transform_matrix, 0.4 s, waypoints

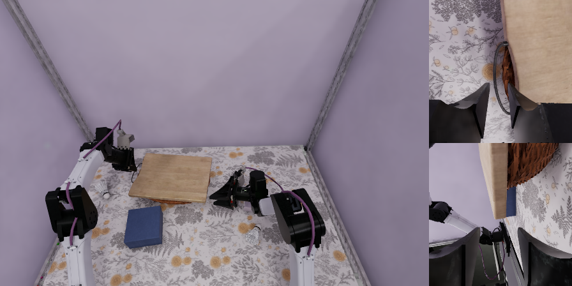R 388 -62 97, 26 95 -20, -4 -19 -98, 51. L 546 311 110, 48 -30 -82, -25 -95 20, 25. Camera -75 -62 885, 71 0 -71, -2 -100 -1
right matrix: 0.966 -0.044 0.255 0.388 -0.259 -0.190 0.947 -0.062 0.006 -0.981 -0.195 0.097; gripper: 0.051
left matrix: 0.838 -0.251 0.485 0.546 -0.107 -0.946 -0.305 0.311 0.535 0.204 -0.820 0.110; gripper: 0.025

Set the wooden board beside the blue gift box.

right matrix: 0.962 -0.049 0.268 0.404 -0.272 -0.196 0.942 -0.007 0.006 -0.979 -0.202 0.087; gripper: 0.050
left matrix: 0.838 -0.253 0.483 0.569 -0.101 -0.943 -0.318 0.316 0.536 0.218 -0.815 0.081; gripper: 0.024
